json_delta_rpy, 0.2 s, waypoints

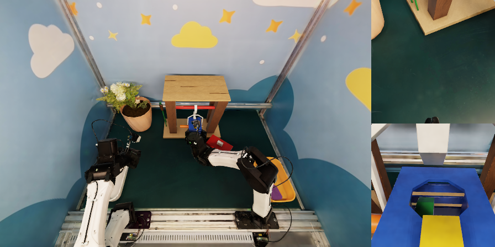R 439 -16 159, 96 4 -29, 3 -100 -1, 74. L 256 269 221, 68 -33 -65, -43 -90 0, 0. Camera -105 57 884, 64 -2 -77, 0 -100 2

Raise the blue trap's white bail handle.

{"right": {"position": {"x": 5.1, "y": 5.3, "z": -17.4}, "rotation": {"roll": -0.2, "pitch": -0.8, "yaw": 0.5}, "grip": 0.63}}
